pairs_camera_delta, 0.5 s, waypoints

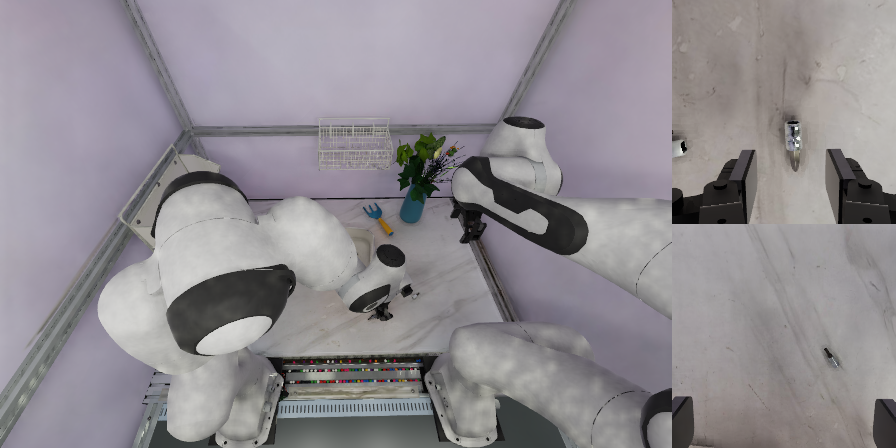R 357 12 732, 1 63 78, 0 78 -63, 85. L 129 282 835, 1 64 77, 43 69 -58, 34. Camera 893, 0 -63 -77

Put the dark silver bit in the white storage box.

L: position x=+2 y=+31 z=+36 rotation rx=+0.3 ry=-1.4 rz=-1.3 grip=+1
